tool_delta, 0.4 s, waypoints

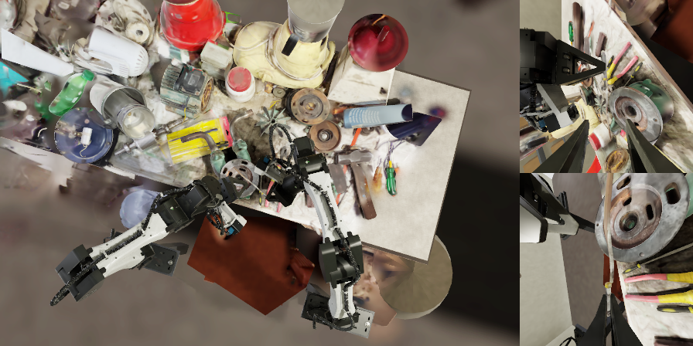R 28 1341 117, -62 74 -28, 41 60 69, 5. L -61 1297 138, 67 67 31, -60 74 -31, 49. Camera 1449, 0 99 14, 100 0 0

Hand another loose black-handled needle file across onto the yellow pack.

R502484495506502502495 L501502501500500500501
